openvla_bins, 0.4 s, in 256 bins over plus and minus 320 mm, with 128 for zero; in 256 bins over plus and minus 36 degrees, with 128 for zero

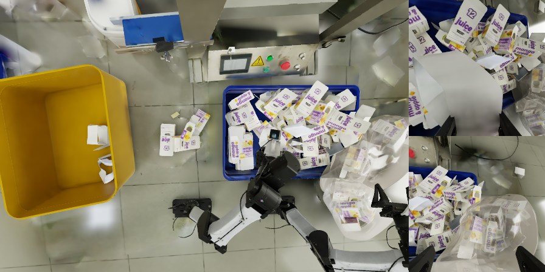R 639 179 713, 13 -81 56, 99 7 -13, 95. L 259 49 760, 44 -43 79, 90 17 -41, 46. Camera 1063, 6 11 -99

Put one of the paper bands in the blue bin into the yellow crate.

128 128 128 128 128 128 255 68 93 113 165 117 77 118
